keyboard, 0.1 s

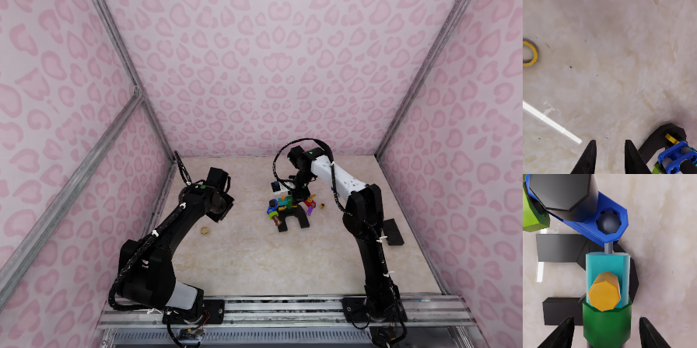R 123 768 531, -24 97 -5, -18 1 98, 54. L -149 731 450, 10 93 35, 58 -34 74, 25. Camera 872, -1 75 66, 100 1 0

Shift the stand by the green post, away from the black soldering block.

R> a1 f3
